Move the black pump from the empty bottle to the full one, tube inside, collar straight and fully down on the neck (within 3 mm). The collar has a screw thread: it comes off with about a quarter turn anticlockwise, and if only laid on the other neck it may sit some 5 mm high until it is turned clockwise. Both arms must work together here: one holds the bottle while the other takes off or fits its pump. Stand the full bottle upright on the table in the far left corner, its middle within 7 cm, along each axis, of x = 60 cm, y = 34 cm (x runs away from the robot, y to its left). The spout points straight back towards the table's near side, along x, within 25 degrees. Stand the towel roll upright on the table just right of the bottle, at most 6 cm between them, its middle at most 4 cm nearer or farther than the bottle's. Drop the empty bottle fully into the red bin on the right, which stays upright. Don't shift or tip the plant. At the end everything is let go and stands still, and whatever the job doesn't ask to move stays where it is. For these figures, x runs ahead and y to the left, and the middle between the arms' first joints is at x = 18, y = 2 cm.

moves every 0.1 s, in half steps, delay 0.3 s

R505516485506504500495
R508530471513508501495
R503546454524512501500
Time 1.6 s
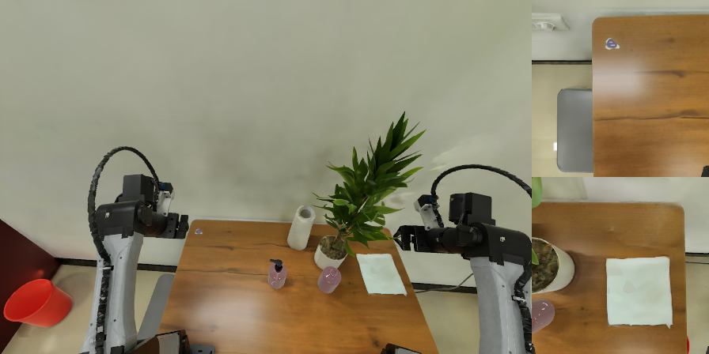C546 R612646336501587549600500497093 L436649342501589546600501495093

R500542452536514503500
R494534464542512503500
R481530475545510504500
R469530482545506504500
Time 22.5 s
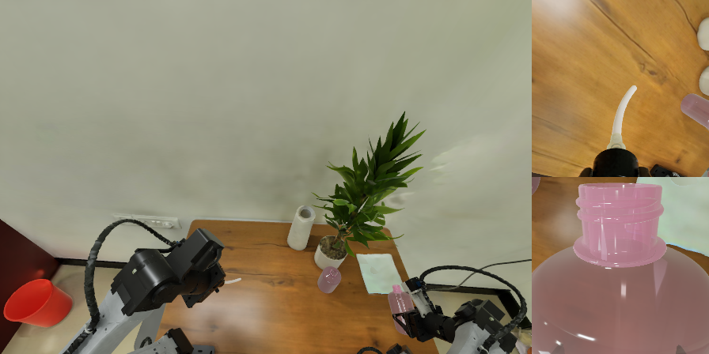C546 R614695298479588542596509527061 L476653305525593528575463555025

R613490502510500460500
R629496498507504463500
R610492501507502463500
R611496497508502460500
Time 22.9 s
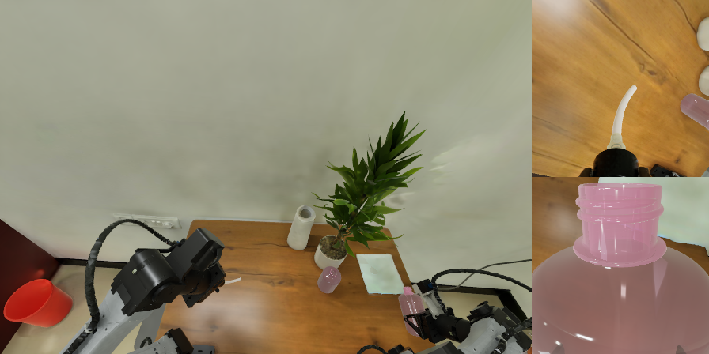C546 R624698297480589541596510526061 L476653305525592529575463555025

R613500491508502460500
R625508484506506465500
R610500488506502465500
R611502486507504463500
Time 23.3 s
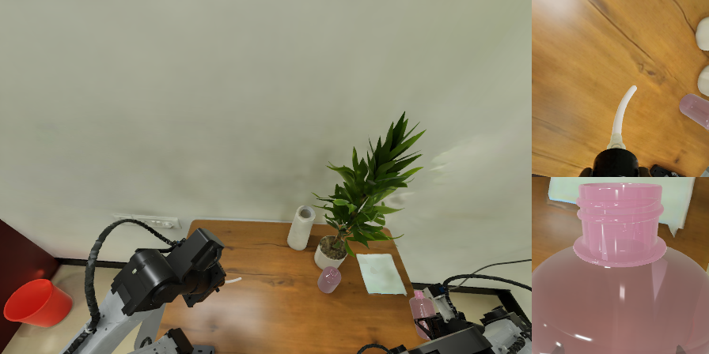C546 R635703295482589541597509521061 L476653305525592529575462555025

R610508480507504463500
R621518473506506467500
R608508478506504467500
R605510477507504465500
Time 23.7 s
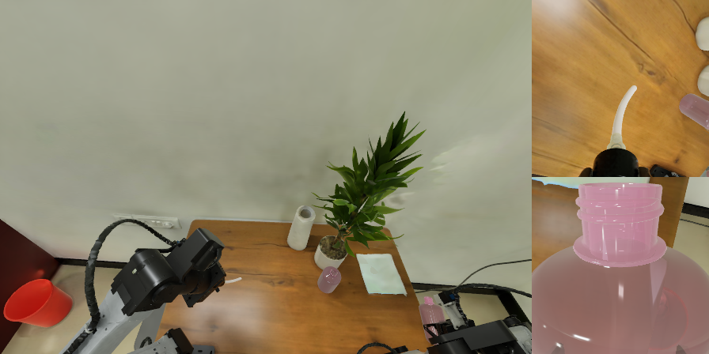C546 R643708292484589542598510518061 L476653305525592529575462555025

R608526468507504463500
R610542458506506465500
R608542457498502462500
R589538458499502466500
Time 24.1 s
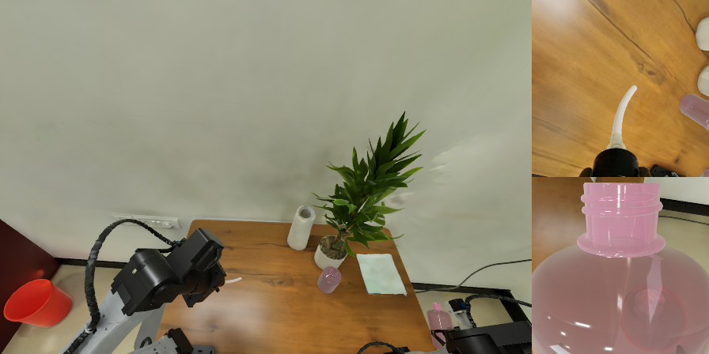C546 R650713290483587547598512512061 L476653305525592529575462555025

R587532459504502466500
R590544451505506470500
R581530461505504470500
R583528465506504467500
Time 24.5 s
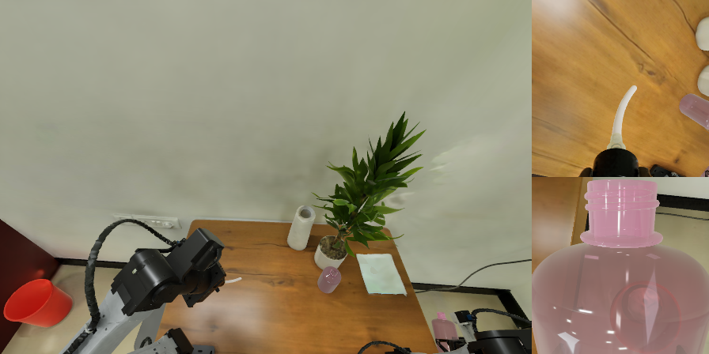C546 R658724283487587548599510508061 L476653305525592529575462555025

R584530462508504467500
R581544455512506470500
R575530461509504468500
R572530465508504467500
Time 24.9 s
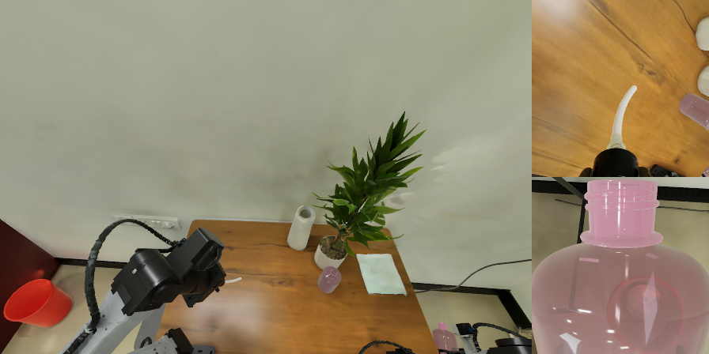C546 R660733279487586550599512505061 L476653305525592529575462555025

R571528467506502467500
R566534465507504469500
R563530464506504472500
R563518468505502470500
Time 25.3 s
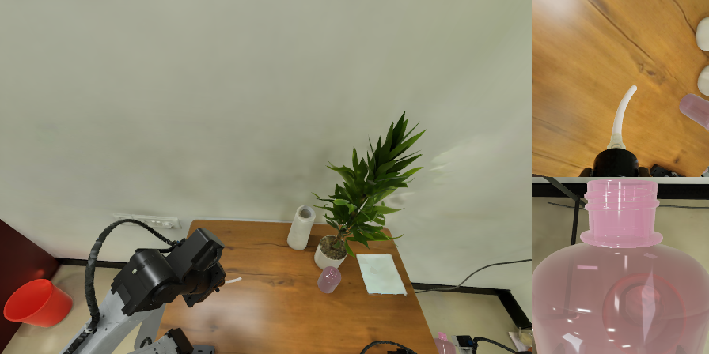C546 R662743274489584554599512501061 L476653305525592529574462555025

R564510472503502469500
R561506474503502471500
R557502475501502471500
R557500475502502473500
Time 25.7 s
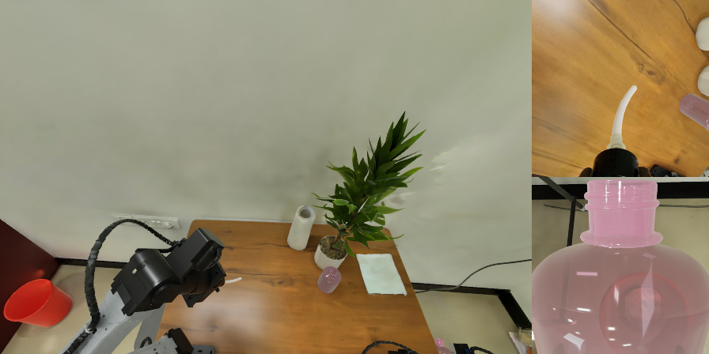C546 R662751271490582557599512499061 L476653305525592529575462555025

R557498475500502474500
R556498478500502474500
R555500476500502474500
R554494478501502476500
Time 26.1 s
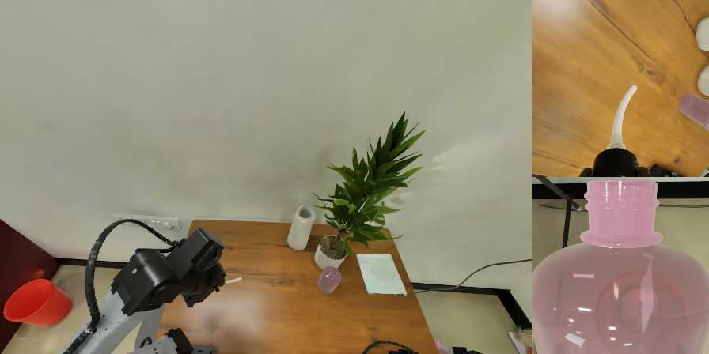C546 R662755269492581558599511499061 L476653305525592529574462555025

R554490478501502476500
R555484480500500474500
R553482483499500475500
R553484483499500477500
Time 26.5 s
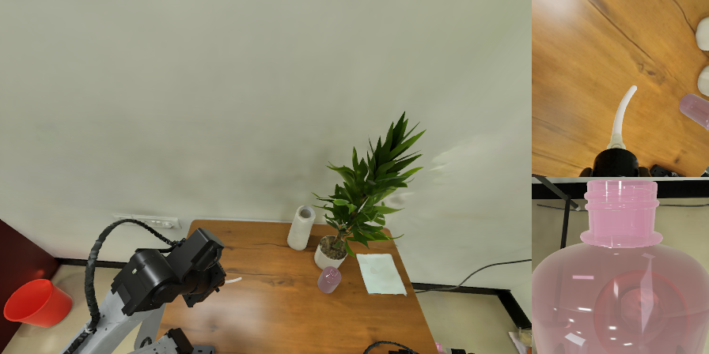C546 R662757269492581559599511498061 L476653305525592529575462555025

R553484483499502477500
R547484483498502479500
R534486488498502484500
R521486494498500490500
